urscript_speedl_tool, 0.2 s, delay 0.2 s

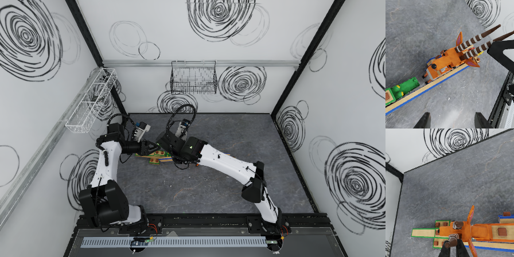R -78 617 445, -19 58 80, 92 40 -7, 6. L -173 649 421, 81 48 34, 59 -57 -58, 42. Camera 886, 0 77 64, 100 -1 0

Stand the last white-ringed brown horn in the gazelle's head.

speedl(in_tool([-0.005, 0.005, 0.004, -0.03, -0.02, -0.02]), a=5) # right
rq_move(255) # right
speedl(in_tool([0.001, 0.001, 0.000, 0.00, 0.00, 0.00]), a=5) # left
rq_move(138) # left
